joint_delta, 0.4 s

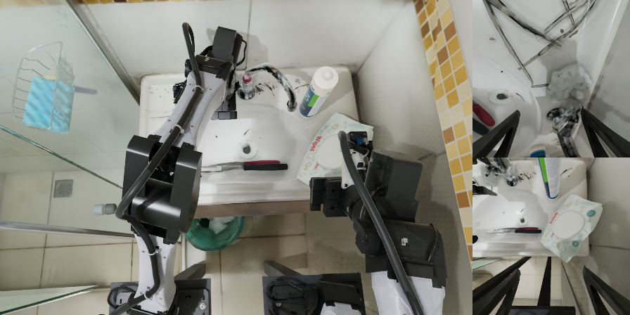R joints -10 56 48 -54 -5 -8, 238 -196 163, 48 1 -88, 0 -100 -1, 90. L joints -17 133 105 -44 0 -107, 498 19 35, 31 -8 -95, 95 1 31, 88. Camera 136 12 769, 26 -2 -97, -4 -100 1

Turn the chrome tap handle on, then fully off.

R500500500500500500499 L499512507493505503499
